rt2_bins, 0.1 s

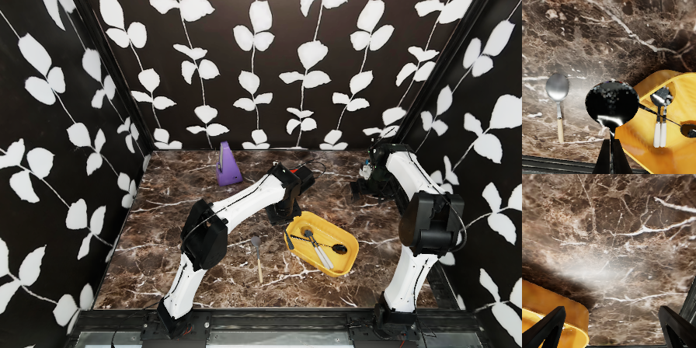R 380 -325 124, -1 0 -100, -2 -100 0, 92. L 286 -15 130, 3 -5 -100, 29 -95 6, 3. Camera -117 60 877, 63 0 -77, 0 -100 1

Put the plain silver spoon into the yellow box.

0 128 128 128 128 128 128 0 124 120 128 127 128 134 255
